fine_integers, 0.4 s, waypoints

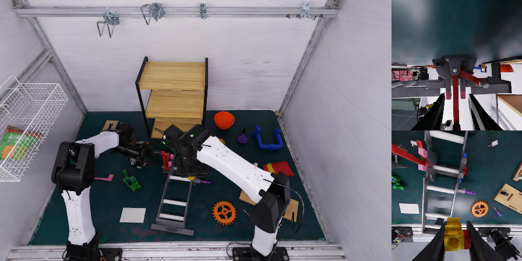R 235 -58 206, 17 0 -99, 2 -100 0, 34. L 374 106 80, -9 -87 -49, 99 -13 4, 42. Camera -139 -67 873, 66 0 -75, -1 -100 0
23518,-5839,20644,31279,388,2670,3435,37393,10577,8032,16991,14569,-9508,4225

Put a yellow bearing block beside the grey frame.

20599,6181,17644,30215,11571,3443,0,37270,10582,7961,16988,14591,-9530,4260
